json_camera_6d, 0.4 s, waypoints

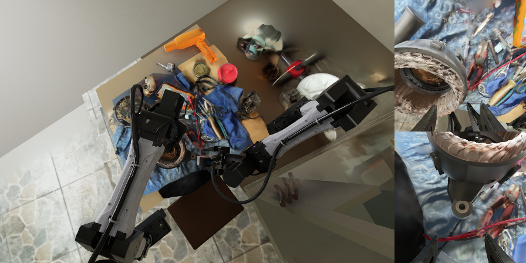R 33 103 728, -75 -4 66, 6 -100 1, 56. L -80 20 648, 6 12 99, 57 -82 7, 49. Camera 780, 0 -20 -98
{"right": {"position": [0.033, 0.103, 0.728], "rotation": [-0.656, -0.050, -0.753, 0.062, -0.998, 0.012], "gripper": 0.056}, "left": {"position": [-0.080, 0.020, 0.648], "rotation": [-0.821, -0.559, 0.116, 0.568, -0.821, 0.067], "gripper": 0.049}}

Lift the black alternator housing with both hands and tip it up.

{"right": {"position": [0.025, 0.104, 0.721], "rotation": [-0.645, -0.059, -0.762, 0.069, -0.997, 0.019], "gripper": 0.055}, "left": {"position": [-0.080, 0.020, 0.648], "rotation": [-0.820, -0.562, 0.110, 0.570, -0.820, 0.060], "gripper": 0.050}}
